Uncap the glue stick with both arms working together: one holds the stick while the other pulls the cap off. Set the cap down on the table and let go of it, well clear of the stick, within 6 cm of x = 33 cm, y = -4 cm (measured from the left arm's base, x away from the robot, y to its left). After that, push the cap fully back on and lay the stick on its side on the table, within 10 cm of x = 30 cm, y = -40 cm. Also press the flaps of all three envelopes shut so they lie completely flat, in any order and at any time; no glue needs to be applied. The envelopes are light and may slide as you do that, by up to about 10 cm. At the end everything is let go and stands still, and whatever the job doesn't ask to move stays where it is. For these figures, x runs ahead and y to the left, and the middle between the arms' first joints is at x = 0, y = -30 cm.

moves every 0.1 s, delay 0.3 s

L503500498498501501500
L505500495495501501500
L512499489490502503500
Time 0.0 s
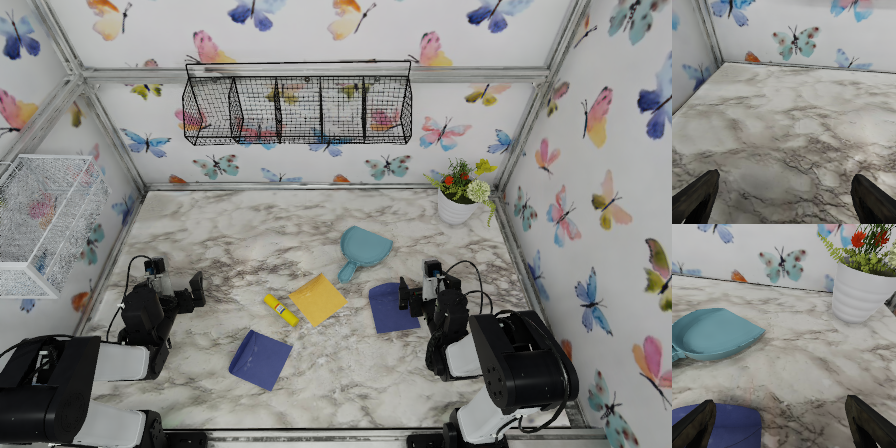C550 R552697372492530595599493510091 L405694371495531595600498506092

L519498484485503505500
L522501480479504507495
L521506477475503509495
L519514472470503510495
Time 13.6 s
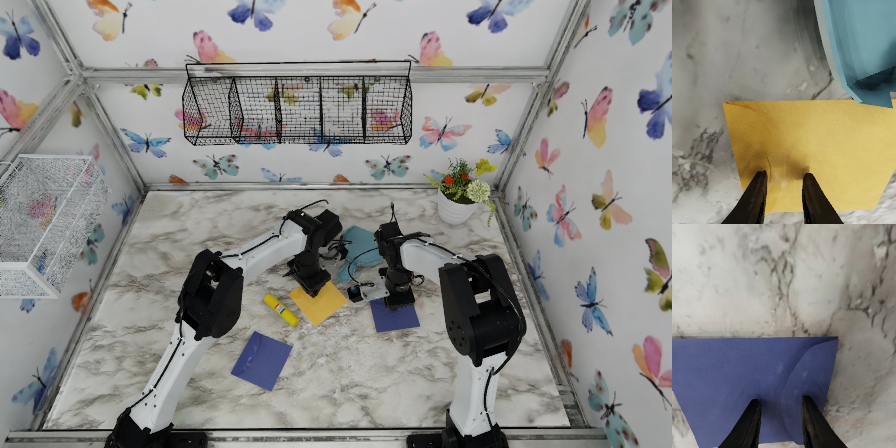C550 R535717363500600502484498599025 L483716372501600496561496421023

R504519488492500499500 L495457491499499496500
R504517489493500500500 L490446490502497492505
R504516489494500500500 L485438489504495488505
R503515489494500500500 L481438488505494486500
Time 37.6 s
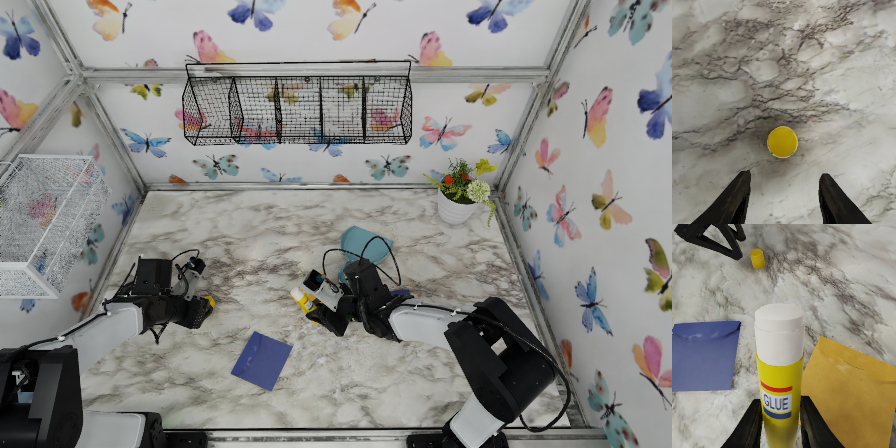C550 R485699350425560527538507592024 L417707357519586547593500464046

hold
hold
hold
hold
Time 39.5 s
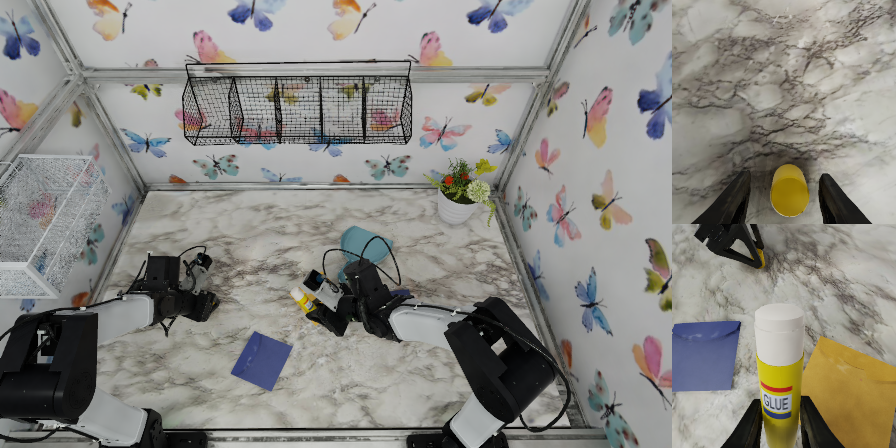C550 R485699350425560527538507592024 L419713365521584550592500462046

L499505498
L499502498
hold
L500501498500500500495
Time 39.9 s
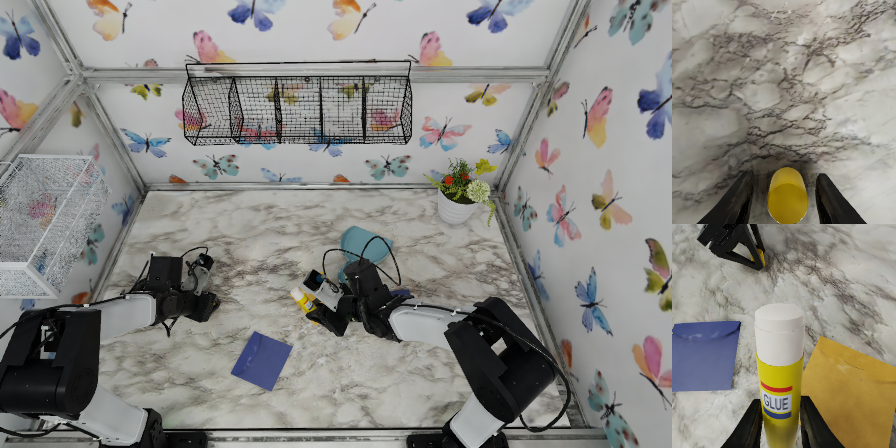C550 R485699350425560527538507592024 L419715365520585549593500462042

L500501498500500500495
L500501498
L501501498
hold
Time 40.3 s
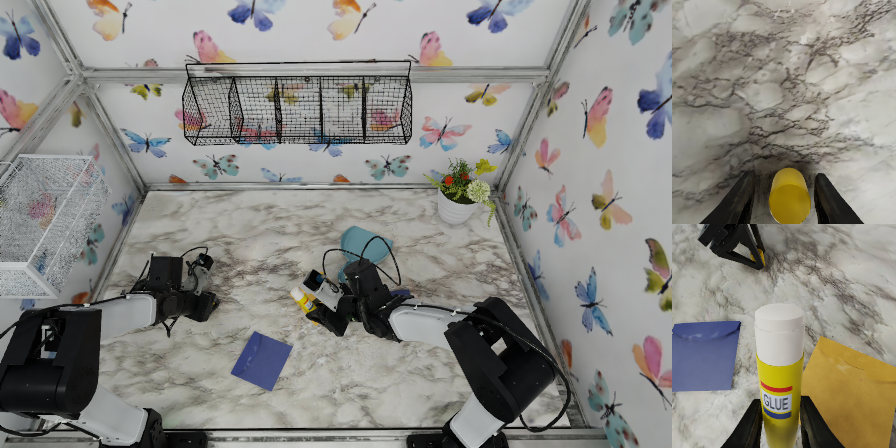C550 R485699350425560527538507592024 L419715365520585549593500463039

hold
L500500500500500500463
L500500500500500500463
L500499500500500500476
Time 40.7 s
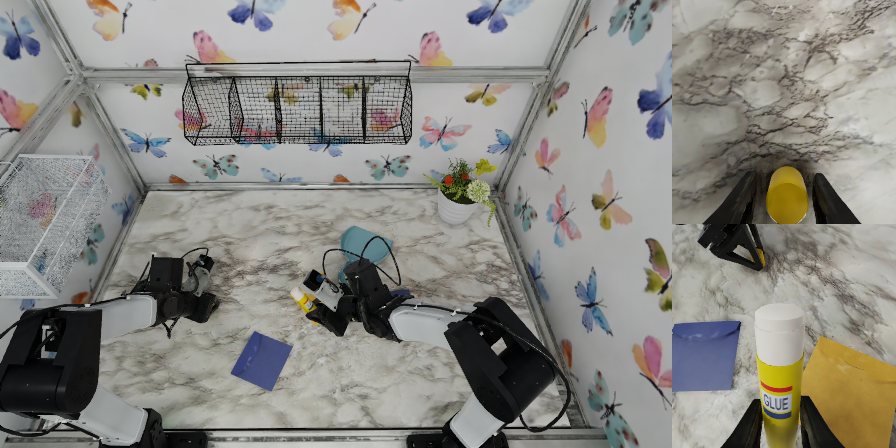C550 R485699350425560527538507592024 L419715364520585549593500463037

L500499500500500500476
L500499500500500500476
L500493500
L500486500
L502470500500501499490
L505455501500501497490
L519448502499504491490
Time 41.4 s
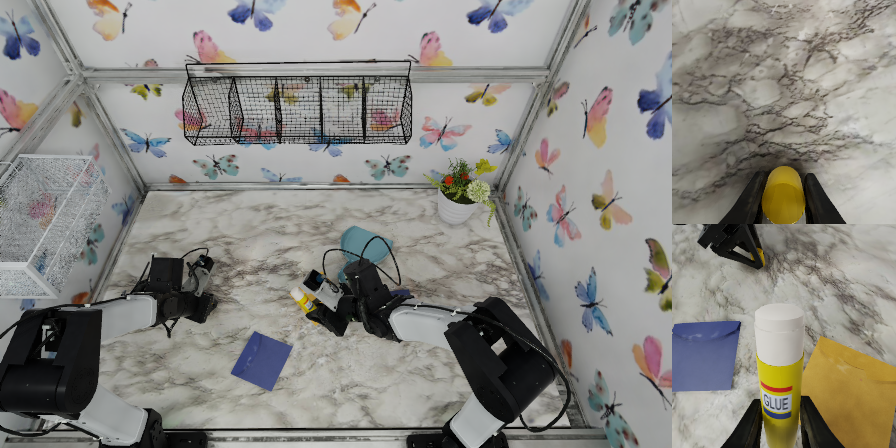C550 R485699350425560527538507592024 L419715364520585549593500463025

L531450497496506485490
L543458489491509480490
L549462484488510477490
L551460483488511475490
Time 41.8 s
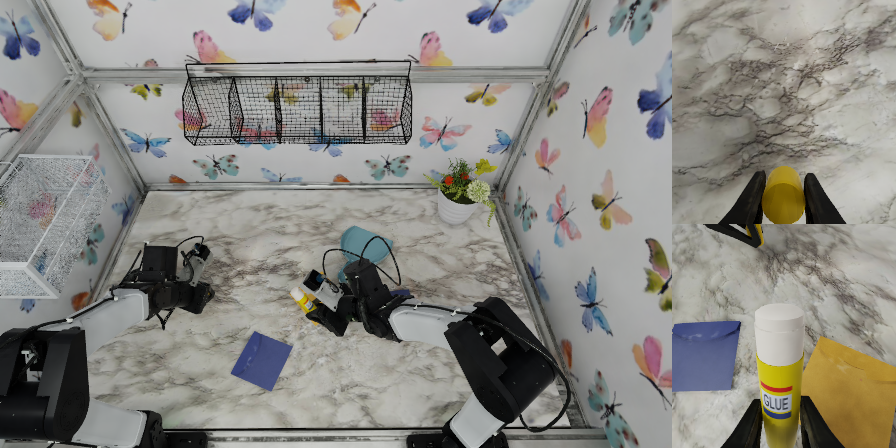C550 R485699350425560527538507592024 L421703366523583551592498462025

L552457484489511474490
L552455484490511474490
L553454485490511474490
L552460486490510476490
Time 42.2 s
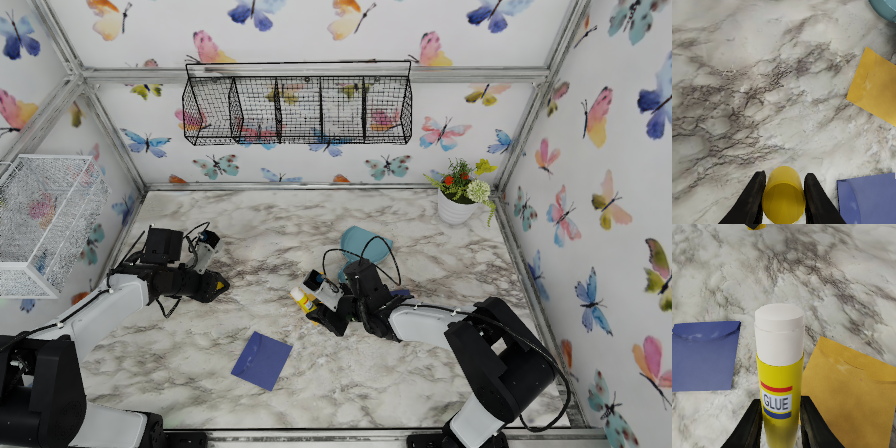C550 R485699350425560527538507592024 L434692364543580541586478454025

L550465487491509478490
L537478490492507484490
L536486492493505487490
L535490496495503490490
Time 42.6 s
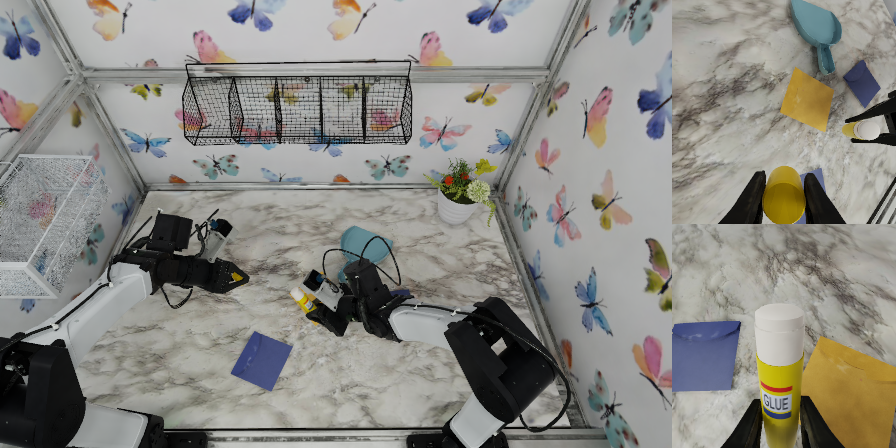C550 R485699350425560527538507592024 L449680361563571531574457449025

L531490499498503492490
L528493502499502494490
L523497504500500495490
L523500503500500496490
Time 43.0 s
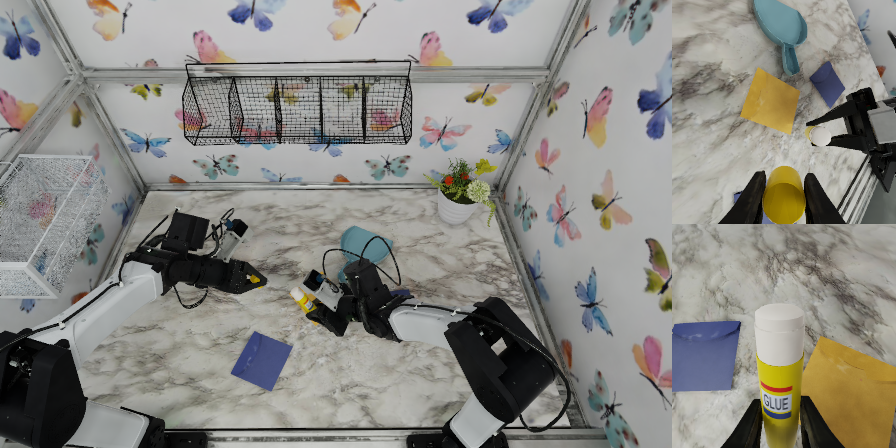C550 R485699350425560527538507592024 L460677357571566523567446449025

L519501503
L514504504
L508505504
L507505504
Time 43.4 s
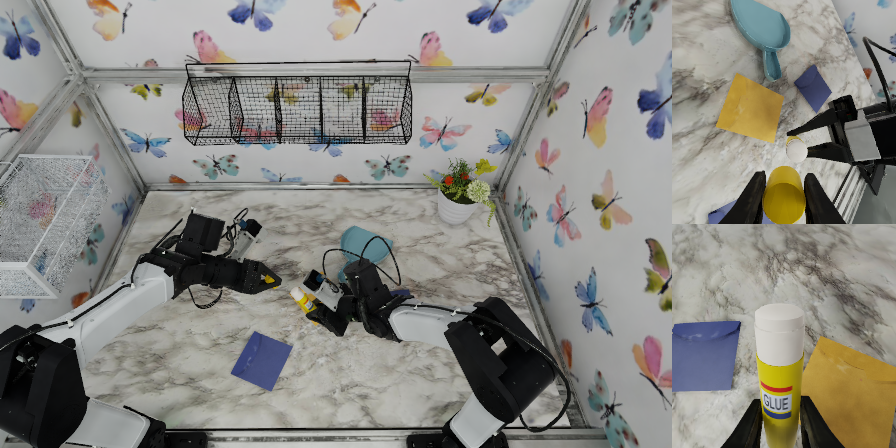C550 R485699350425560527538507592024 L467676356574563521563443448025

L507505503
L509506502
L509507501
L508506501
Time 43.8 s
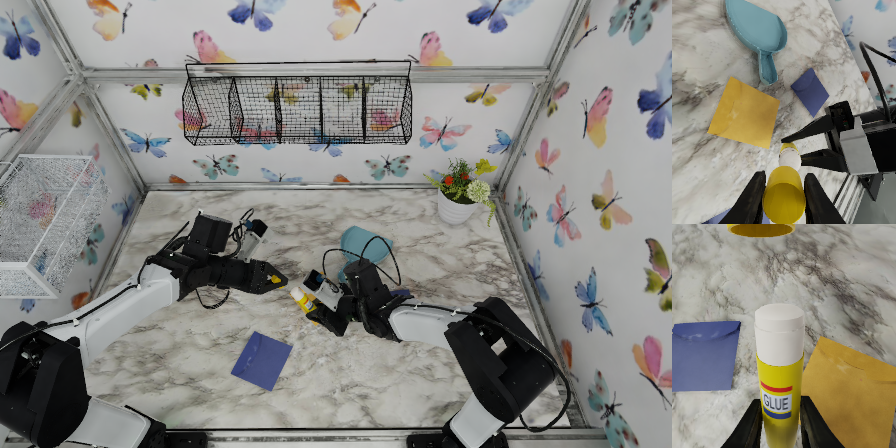C550 R485699350425560527538507592024 L470677357575563522563442448025

L506505502
L503503503
L501504503
L501503502
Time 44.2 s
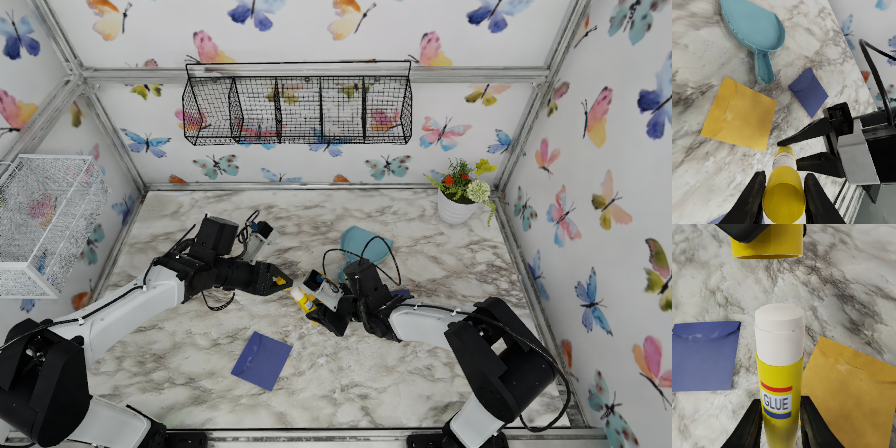C550 R485699350425560527538507592024 L473678356575563522563442448025

L501503502
L501504502
L501503502
L501502501
hold
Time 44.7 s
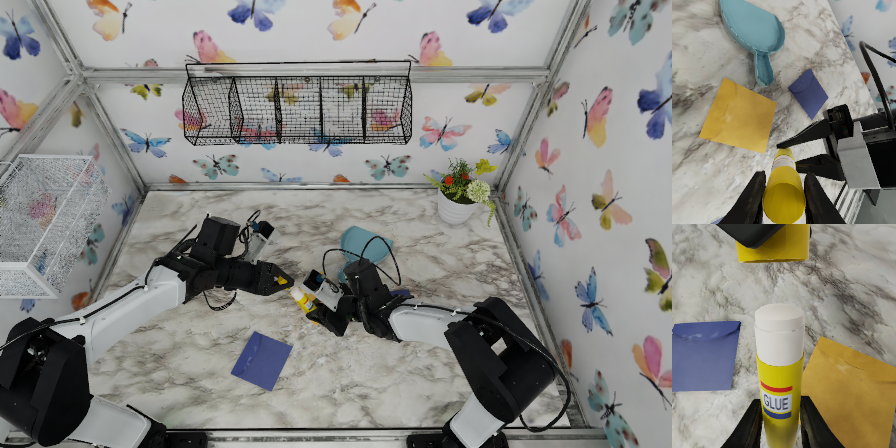C550 R485699350425560527538507592024 L473678357575563522564442449025

hold
hold
hold
hold
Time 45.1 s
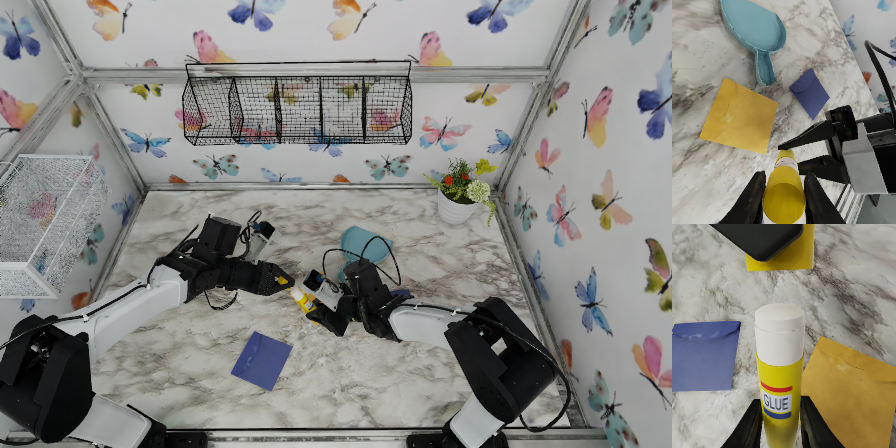C550 R485699350425560527538507592024 L473679357575563522564442449025

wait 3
L502503498
L504506497
L506510497
L507511498
L505508500
L505507500
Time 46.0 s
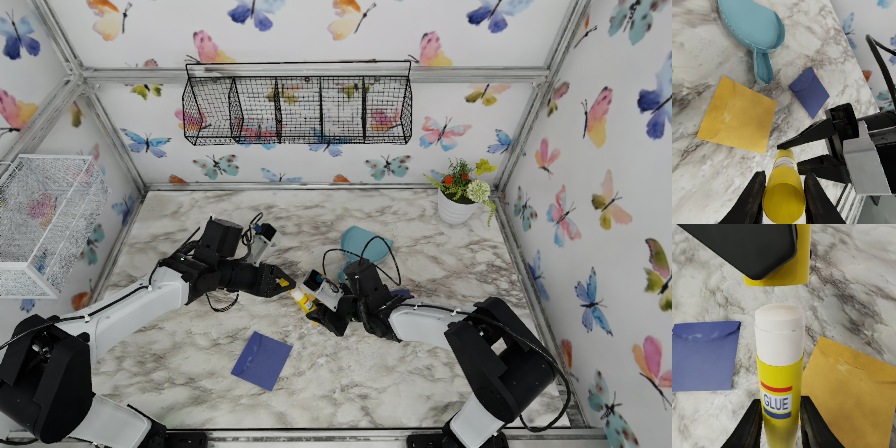C550 R485699350425560527538507592024 L474680356575563521563442448025

L504507499
L505508498
L504507499
L504507499
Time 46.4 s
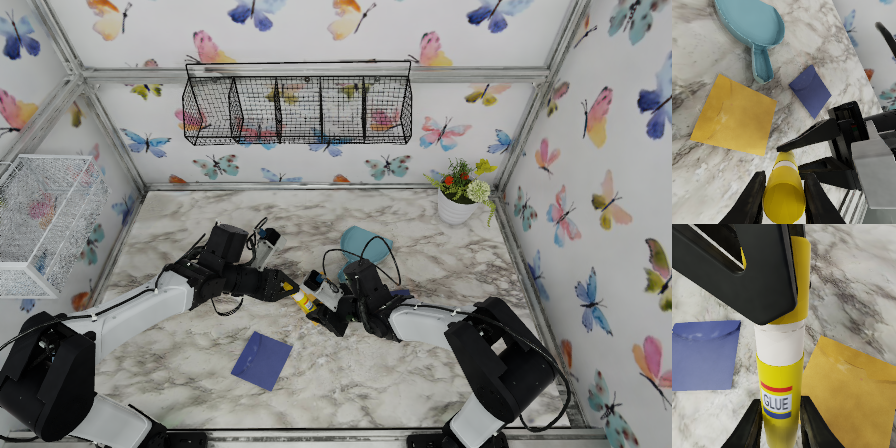C550 R485699350425560527538507592024 L476683355575563522563443448025

L504507499
L503505500
L502503500
R498498500 L501502500
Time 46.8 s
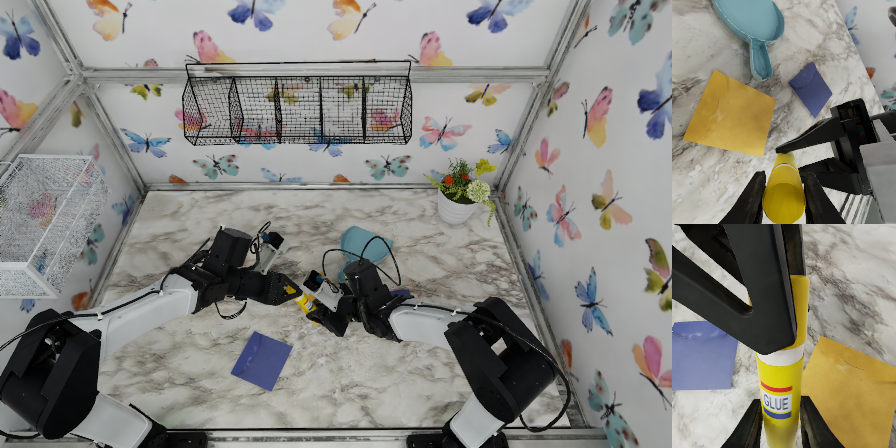C550 R485699350425560527538506592024 L477685355575563521563443448025

R498498500 L501503500
R498498500 L501503500
R499498500 L501503500
R499498500 L501502500
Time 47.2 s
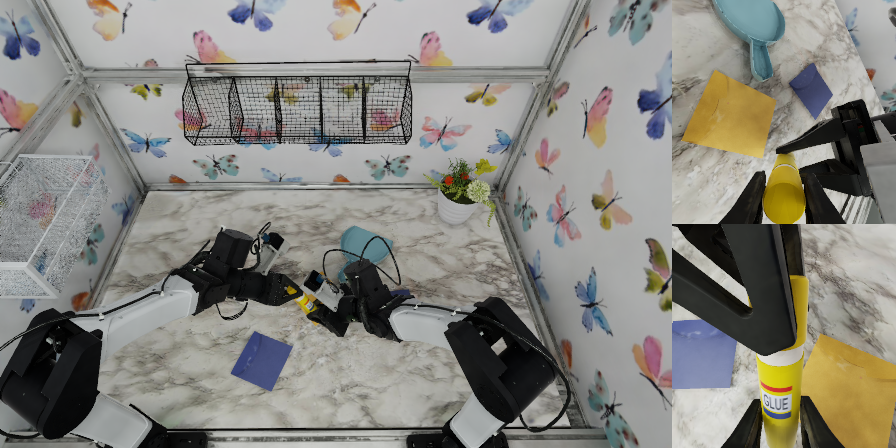C550 R485700350425561527538506592024 L478685355575563522563442448025

R499498500 L501502499
R499498500 L500502499
R499498500 L500502499
R499498500 L500502498
R499498500 L500502498
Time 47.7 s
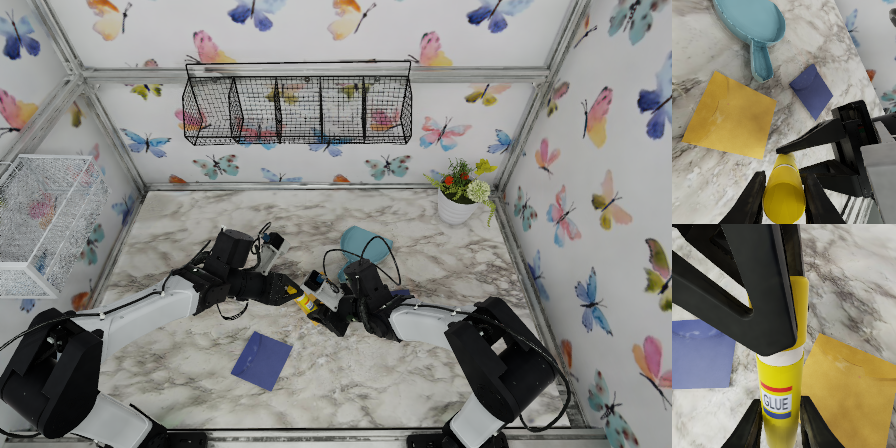C550 R485700350425561527539506592024 L478685355575562523564442448025

R499498500 L500502498
R497495501501500502490 L500504497
R496492501502499503490 L501506495498501501490
R492483504504498505490 L503513491496502502490
R489475506506498507490 L504518487494503503490
R486469508508497509490 L504522484492504503490
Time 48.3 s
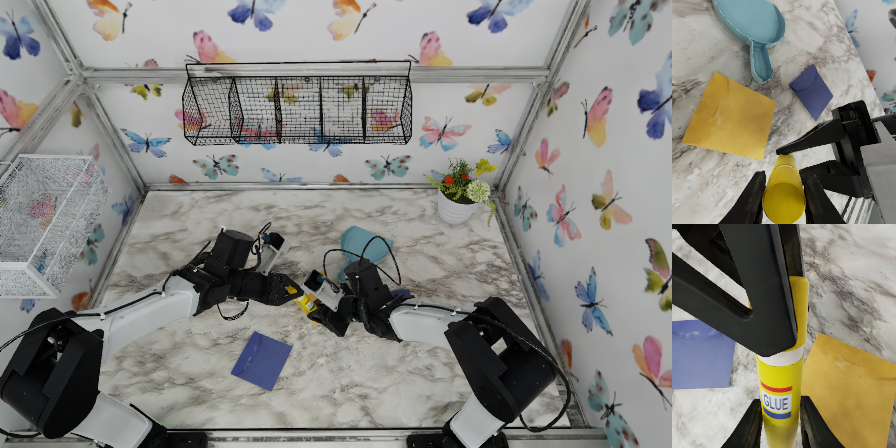C550 R485700350425561527539507592024 L478686355575562523563443448025

R481461509510496511490 L505526480491504504490
R480457511511496512490 L504526479491504504490
R478454512513495513490 L502526479491504504490
R477452513514495513490 L502524480491504504490
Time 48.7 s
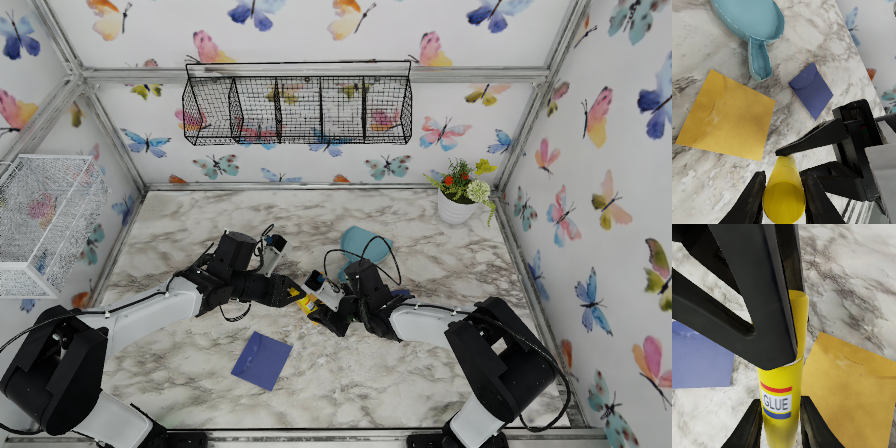C550 R486700350425561527539508592024 L479687354575562522563442448025

R477451514514495514490 L501523480491505505490
R478456513514495513490 L500519483492504505490
R480460512513496511490 L499515485493503504490
R483467511512496510490 L498511488495503504490
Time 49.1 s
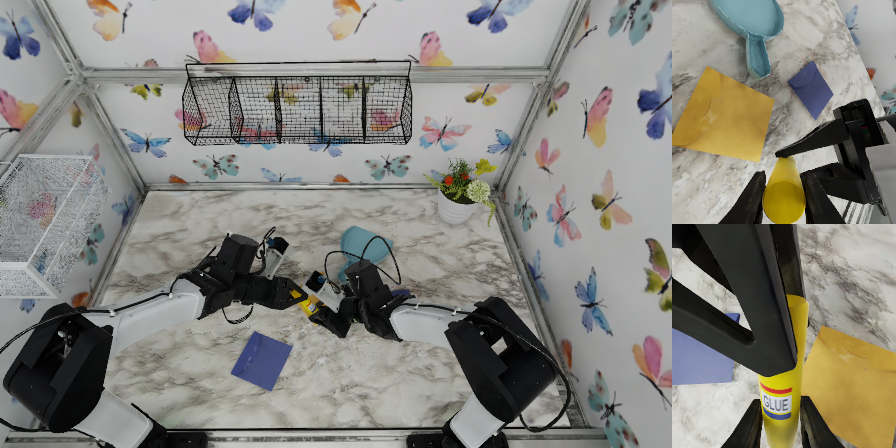C550 R486701349426563525540510591024 L480689354576562521563441449025

R486472510510497508490 L498508491496502503490
R488476509509498507490 L497505493497502503490
R489479508509498506490 L497503495498501503490
R490481507508498506490 L497502495498501503490
R491484507508498505490 L497501497499501502490
R493486506507499504490 L497499498
R494489506506499503490 L496497499500500502490
R495492505506499503490 L496496500
R495493505506499502490 L496495501
R495492505506499502490 L496495501
R496492505505499502490 L496496501
R496493504505499502490 L496496500
R496493504505499502490 L496496500
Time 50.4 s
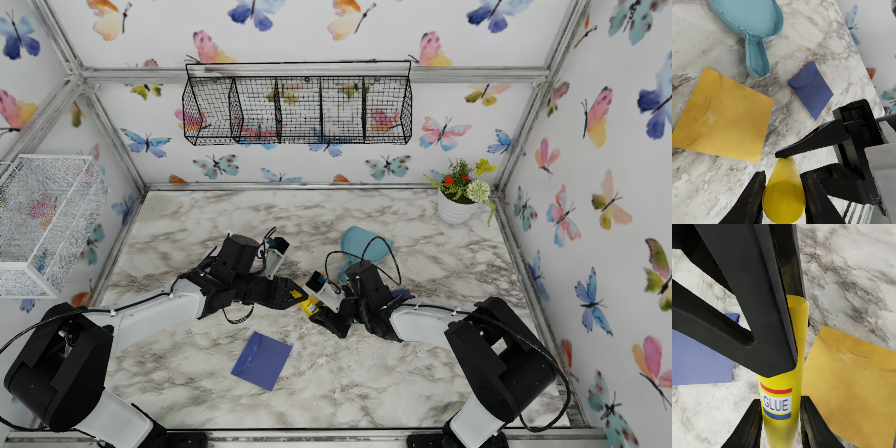C550 R486701349426562526540510591024 L480689354576562522562442448025

R496493504505499502490 L496496500
R496493504505499502490 L496496500
R496494503505499501490 L496497500
R497495502504499501490 L497499499
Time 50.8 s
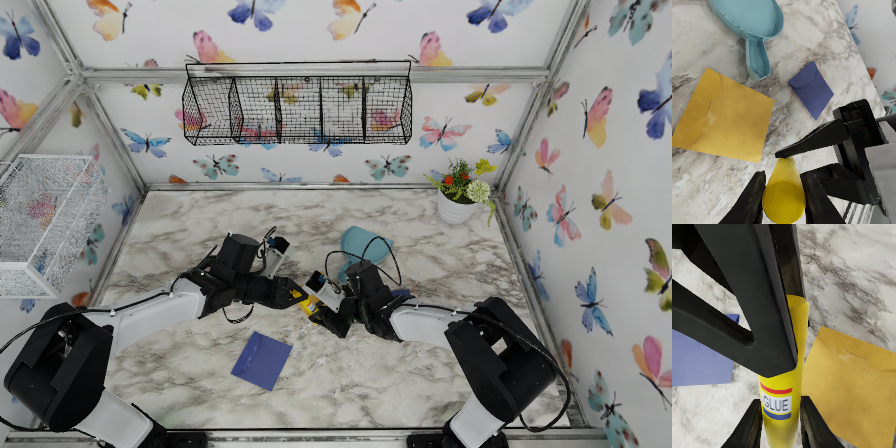C550 R486701349426562526540510591024 L480688354575562522563442448025

R498497502503499500490 L498500498
R499497501 L499501498
R499498501 L499501498
R499498501 L500501498
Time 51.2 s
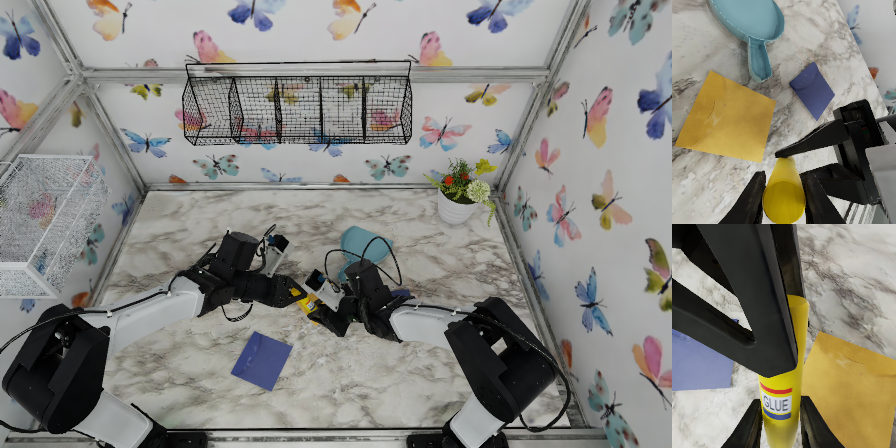C550 R485700350425560527540509591024 L480687355574563522564443447025

R500498502 L500501498
R500498502 L500501498
R500498501 L500501498
R500498501 L501501498
R500498501 L501501498
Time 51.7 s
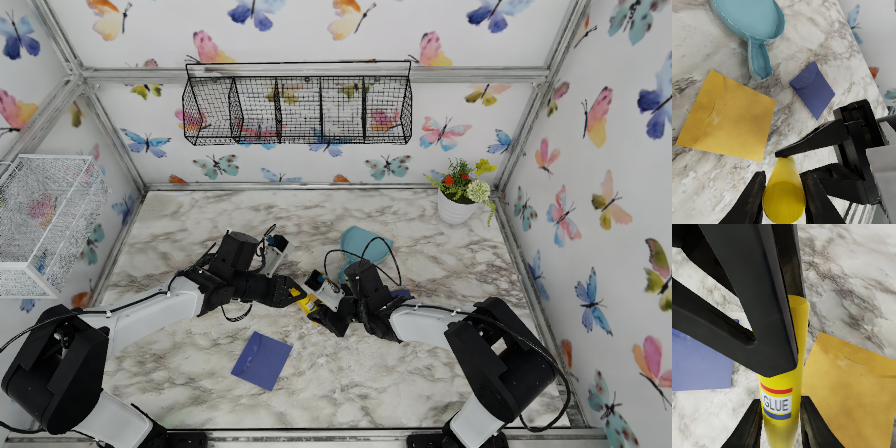C550 R485700350425560527540508591024 L480687355574563522564443448025

R499498501 L501501498
R499498501
R499498501 L500501499500500499507
R499498501
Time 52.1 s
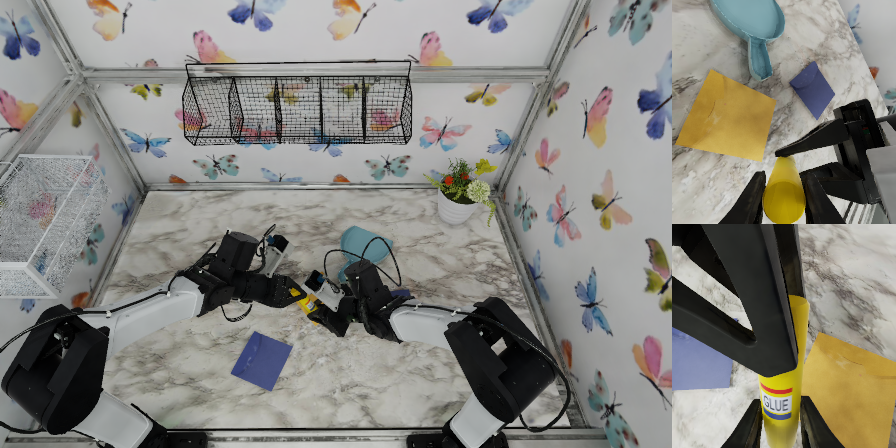C550 R485700350425561528540507591024 L480687354574563522564443448025

R499498501
R499498500
R499498500
R499498500 L499500499500500500517
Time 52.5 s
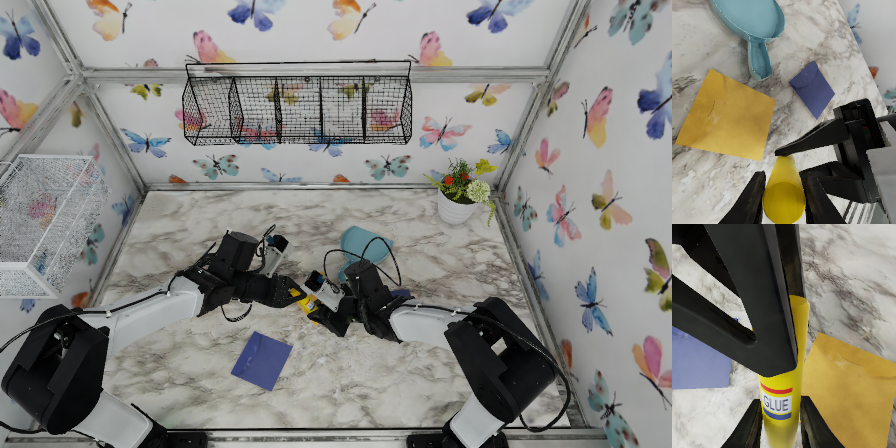C550 R485700350425561528539506592024 L480687354574563522564443448025

R499498500 L499499499500500500517
L488489498501499500510
R506515492492501496490 L480474500505499499500
R510524488490500493490 L470465499507499498507
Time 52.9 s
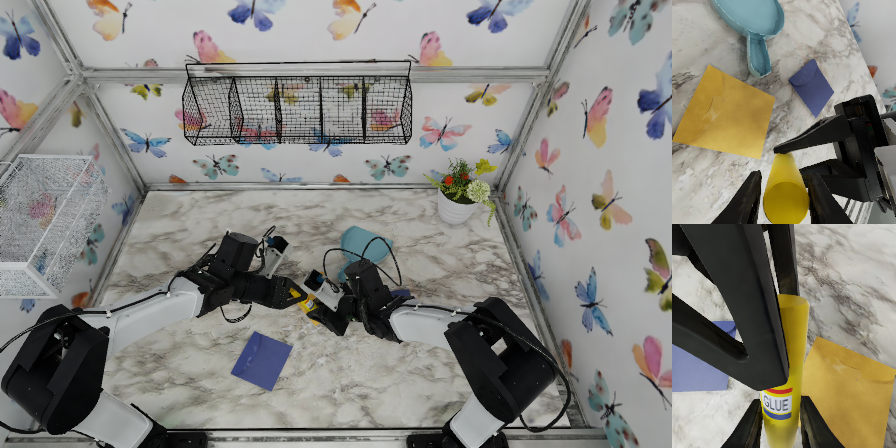C550 R485699351425559529539505592024 L479688354575563521563442448031

R511525488490499492490 L464461498509500498507
R510524489491499492490 L470470498509501500500
R511521492493497491490 L469479494507503501518
R512518494495495490490 L467484492507503501518
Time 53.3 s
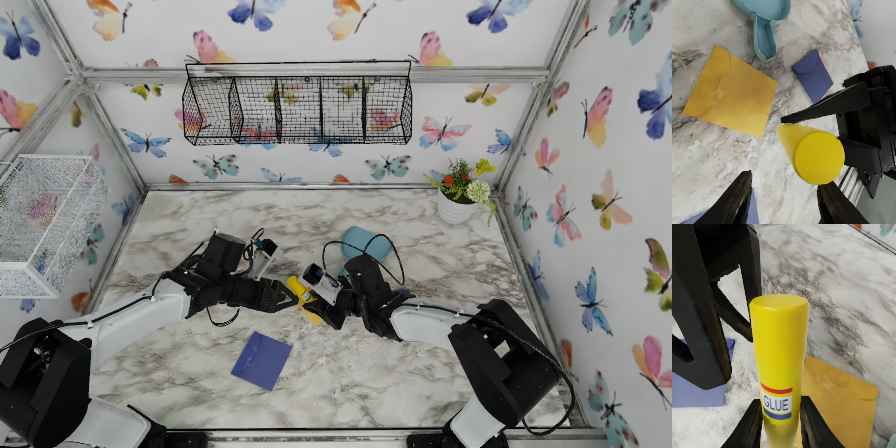C550 R483694353422554532538501592024 L472685350574564518564439453046

R512516495496494489490 L461483491507503501509
R516516496497491485490 L462482490508503501510
R520519495497487480490 L466483490508504501510
R524522494497484477490 L479487494508505501506
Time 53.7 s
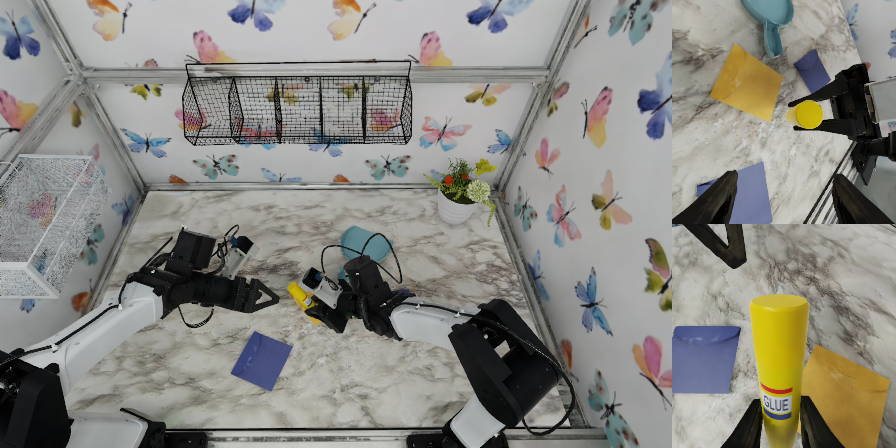C550 R484696351424558528535502594024 L461680347574564519564439454065

R528526491496482474490 L490489499508505501500
R531529486495481472490 L498490503509505501500
R533530484494481471490 L499489507510503501500
R534529484495481471490 L499488509510502501500
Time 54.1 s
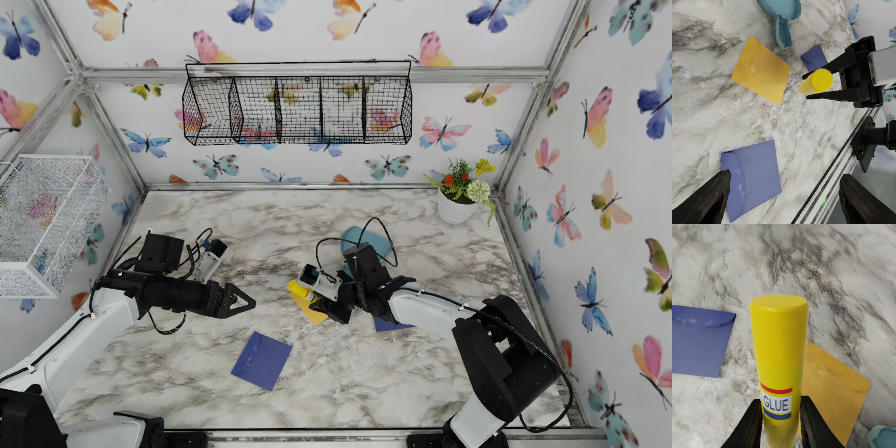C550 R486695354429567523524493597024 L451678343575564519564438455075

R537528485495482470490 L499488510510501501500
R538527485496482470490 L499489510509501501500
R539526486496481469490 L499490510508500501500
R539525486496481469490 L499491510506500500500
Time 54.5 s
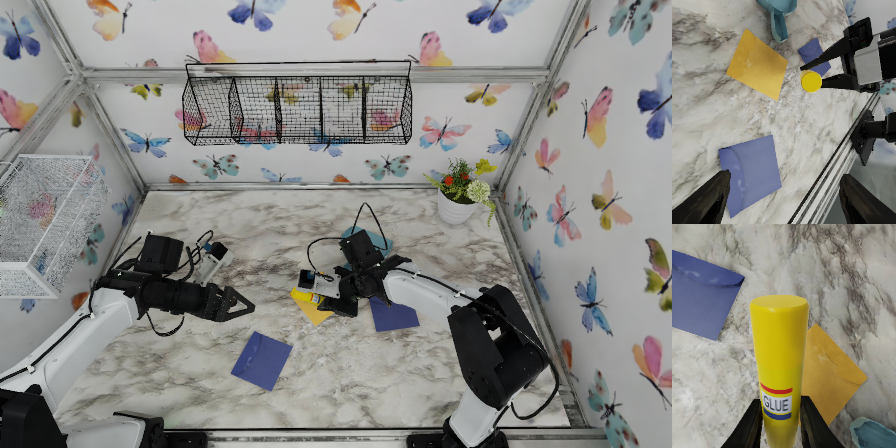C550 R490697354439578514507488599024 L451678342575564517563438453076

R540524486495481469490 L499494507504499500500
R540523484495481469490 L499497504
R541521484495481469490
R540521483495482469490
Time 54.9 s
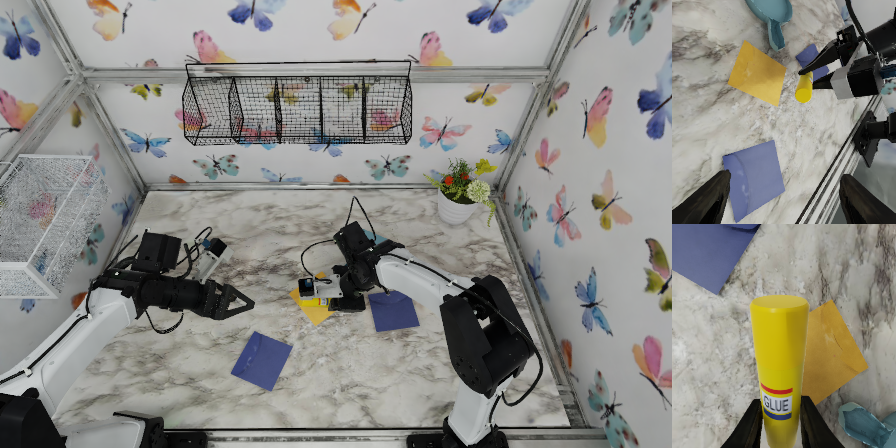C550 R497700354458590507485485598024 L451675344575563520562441448076

R538520483495482470490
R535522484495484473490
R533524484494487476490
R529528484493491480490
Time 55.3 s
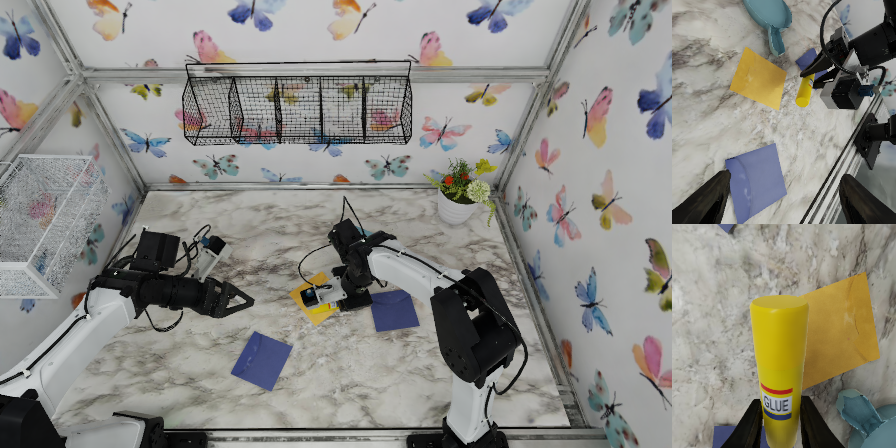C550 R503703355477597506466486593024 L451675344575562521562442447076

R525530485493493484490
R522531484493496487490
R520532483493497489490
R519529483492498490490
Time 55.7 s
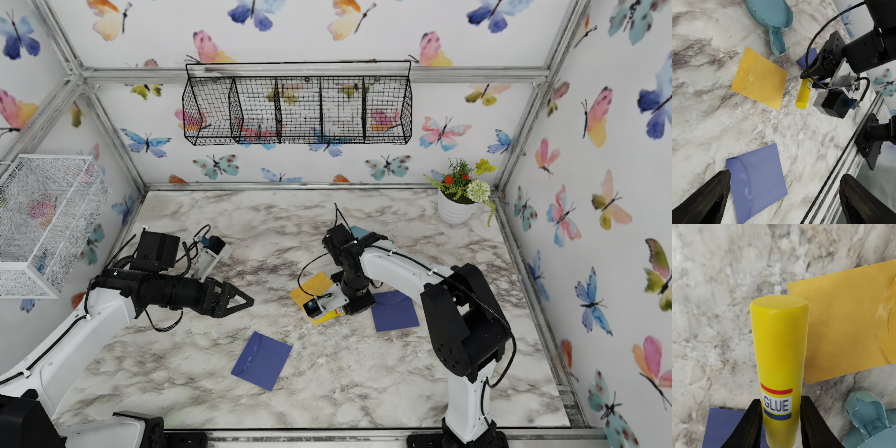C550 R507707355490599506454490588024 L451675344575562522563443448076

R517526484493498490490
R517520485493498491490
R518517483493499491490
R518516483492499491490
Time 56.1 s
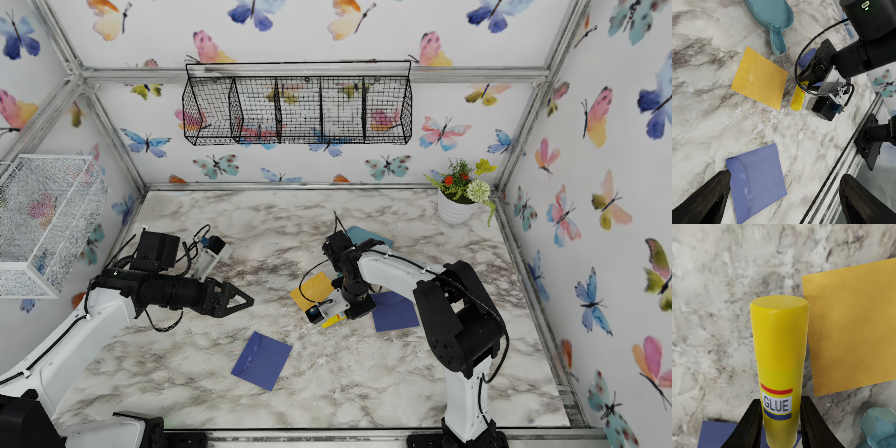C550 R508712355492600506453491588024 L451675344575562522563442448076

R518515482491499490490
R518515481491499490490
R519514482491499490490
R517511483492499491490
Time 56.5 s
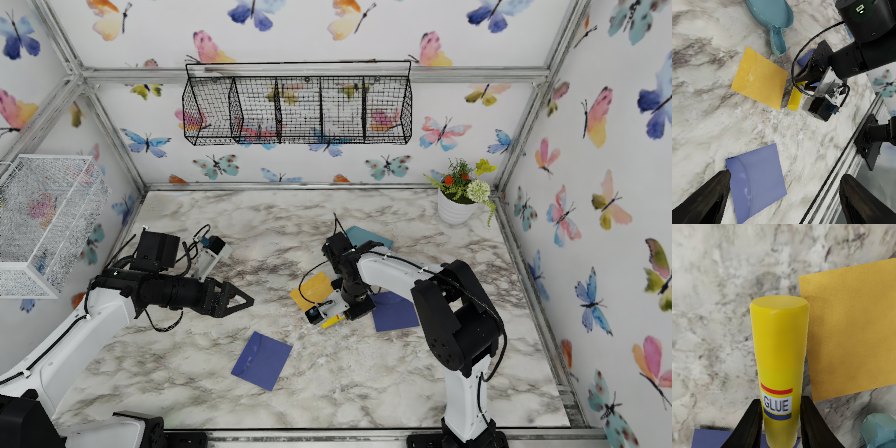C550 R507713356492599507452490587024 L451675344575562522563442448076

R514507485494499493520
R510504488495499495520
R508504490496500497518
R503501495
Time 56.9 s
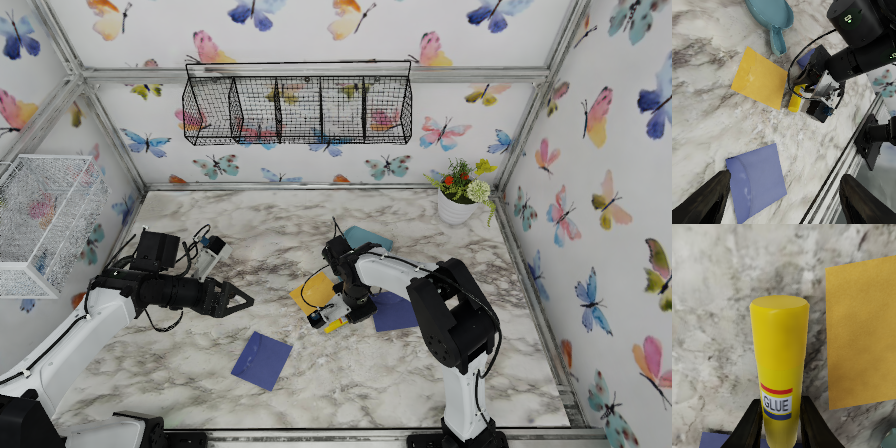C550 R510716354497600503451496587025 L451675344575562522563442448076

hold
hold
R499490501
R499481501
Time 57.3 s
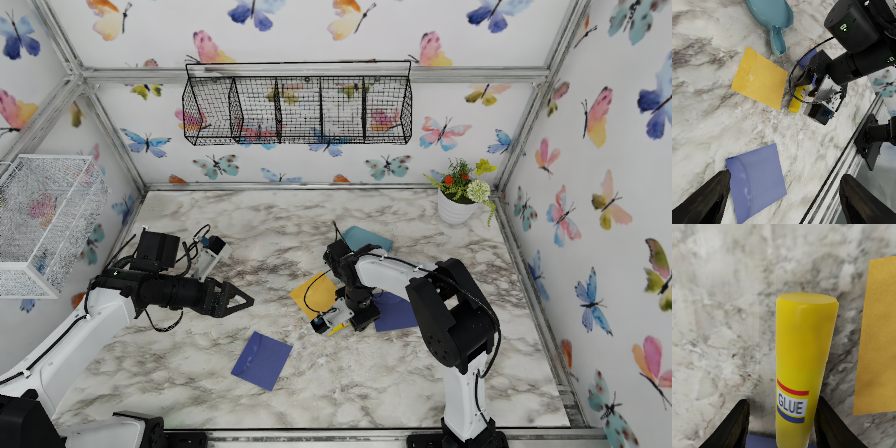C550 R512717351501600499451501587043 L451675344575562522563442448076

R499467501
R497453504
R496456505503500502500
R498455503503500503505
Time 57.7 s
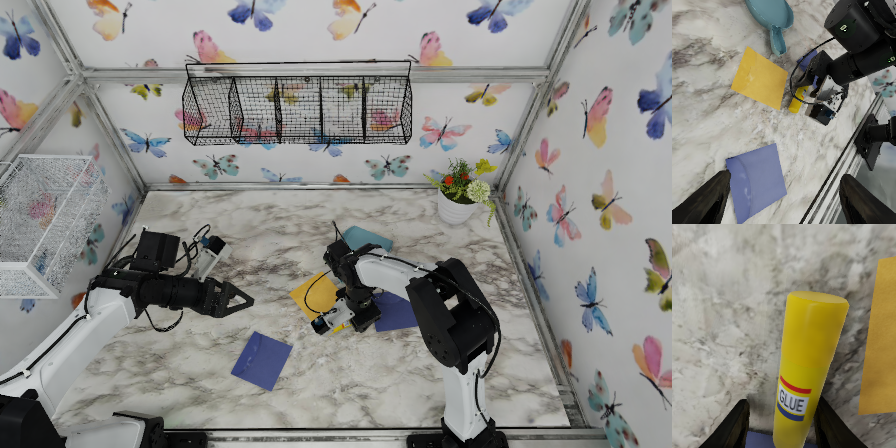C550 R513717350502600497451503587043 L451675344575562522563442448076

R500459499502500502505
R500461499
R500463499503500502517
R501467497503500502517
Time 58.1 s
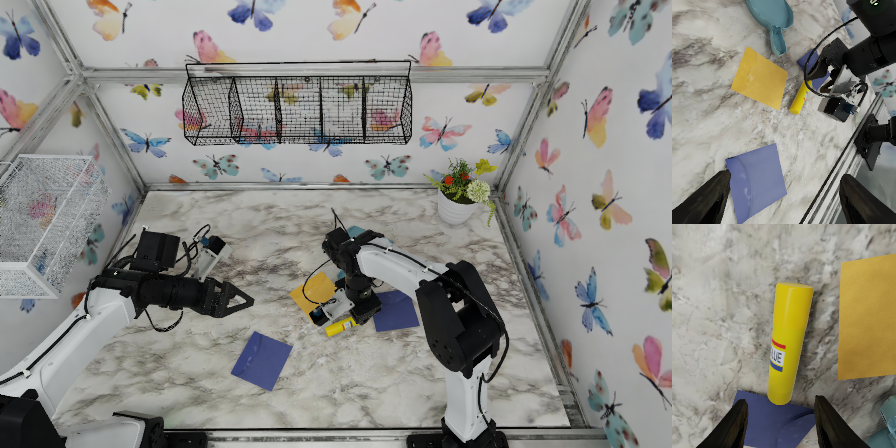C550 R512706350502600497451504587046 L451675344575562522563442448076

R502471496503500502509
R501474497504501503500
R500475500504501503500
R499477501505501503511
